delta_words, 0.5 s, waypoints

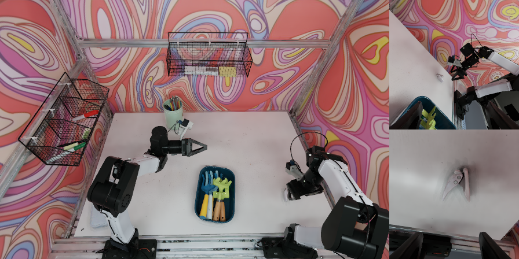R 430 793 299, 1 100 -8, 98 1 22, 71. L 37 660 449, 100 1 2, 2 -78 -63, 81. Camera 887, 0 77 63, 100 0 0

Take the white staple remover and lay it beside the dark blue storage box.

R up 3 tipaway 0 open 1 L right 0 open 1
